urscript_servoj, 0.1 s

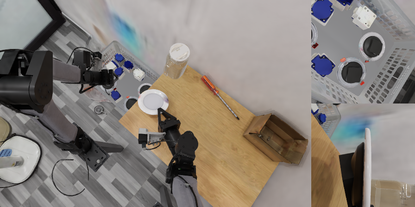R joints 35 99 29 51 -28 -91, 291 75 91, 41 86 -29, 26 19 95, 11. L joints 39 109 38 4 22 -6, 288 395 -68, 50 -6 -87, 56 -74 37, 78. Camera 174 -1 715, 20 17 -96, 65 -76 0
servoj([0.6095, 1.7251, 0.5140, 0.8858, -0.4904, -1.5928]) # right
rq_move(225) # right
servoj([0.6885, 1.9066, 0.6601, 0.0751, 0.3786, -0.1125]) # left
rq_move(39) # left

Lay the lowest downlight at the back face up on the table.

servoj([0.6036, 1.8449, 0.4635, 1.0471, -0.4569, -1.7291]) # right
rq_move(255) # right
servoj([0.7208, 2.0970, 0.8133, 0.0106, 0.3044, 0.0491]) # left
rq_move(40) # left
